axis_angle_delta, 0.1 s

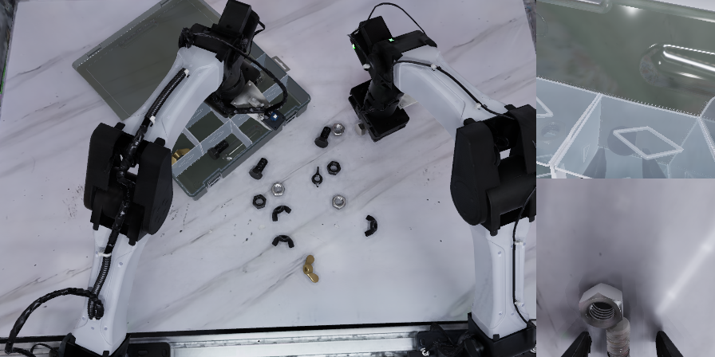R 420 -173 14, -1 0 -100, -91 -42 1, 52. L 477 85 36, 19 -8 -98, -74 64 -19, 31. Camera 12 40 901, 33 -1 -94, -4 -100 0

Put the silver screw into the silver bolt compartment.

right gripper: 5.2
left position: 0.1 0.1 0.2; gripper: 3.9
